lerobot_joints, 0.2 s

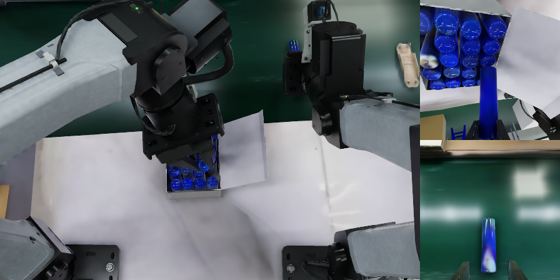R joints 10 87 27 18 4 3, 358 -179 39, 75 6 -66, 8 -100 0, 37. L joints -44 89 70 -72 26 -56, 139 -7 133, -31 -31 -90, 24 -94 24, 17. Camera -21 -26 685, 33 2 -94, 1 -100 -2
{"right_j1.pos": 9.7, "right_j2.pos": 86.6, "right_j3.pos": 27.1, "right_j4.pos": 17.9, "right_j5.pos": 3.6, "right_j6.pos": 3.4, "right_grip.pos": 40, "left_j1.pos": -43.9, "left_j2.pos": 88.7, "left_j3.pos": 70.0, "left_j4.pos": -71.8, "left_j5.pos": 25.9, "left_j6.pos": -55.7, "left_grip.pos": 18}

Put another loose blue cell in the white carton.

{"right_j1.pos": 9.7, "right_j2.pos": 86.6, "right_j3.pos": 27.1, "right_j4.pos": 17.9, "right_j5.pos": 3.6, "right_j6.pos": 3.4, "right_grip.pos": 41, "left_j1.pos": -44.1, "left_j2.pos": 89.2, "left_j3.pos": 70.4, "left_j4.pos": -71.9, "left_j5.pos": 27.4, "left_j6.pos": -55.7, "left_grip.pos": 1}
